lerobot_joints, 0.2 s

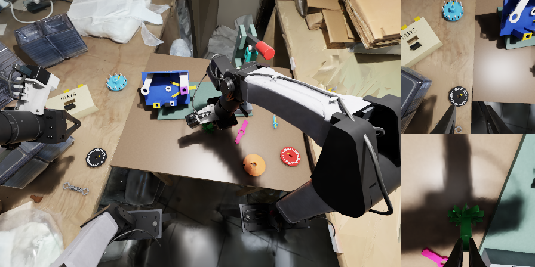R joints 25 100 73 -53 -7 -82, 306 -62 75, 9 18 -98, 95 29 14, 8. L joints 32 66 72 -70 21 36, 242 317 226, 52 -8 -85, -15 -99 0, 35. Camera 32 10 599, 41 -4 -91, -6 -100 1
{"right_j1.pos": 25.0, "right_j2.pos": 99.8, "right_j3.pos": 72.6, "right_j4.pos": -53.3, "right_j5.pos": -6.7, "right_j6.pos": -82.1, "right_grip.pos": 8, "left_j1.pos": 31.8, "left_j2.pos": 65.8, "left_j3.pos": 71.7, "left_j4.pos": -70.1, "left_j5.pos": 20.5, "left_j6.pos": 36.1, "left_grip.pos": 38}

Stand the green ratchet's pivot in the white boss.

{"right_j1.pos": 24.9, "right_j2.pos": 98.0, "right_j3.pos": 73.8, "right_j4.pos": -54.5, "right_j5.pos": -6.9, "right_j6.pos": -82.2, "right_grip.pos": 0, "left_j1.pos": 31.8, "left_j2.pos": 65.8, "left_j3.pos": 71.7, "left_j4.pos": -70.1, "left_j5.pos": 20.5, "left_j6.pos": 36.1, "left_grip.pos": 38}
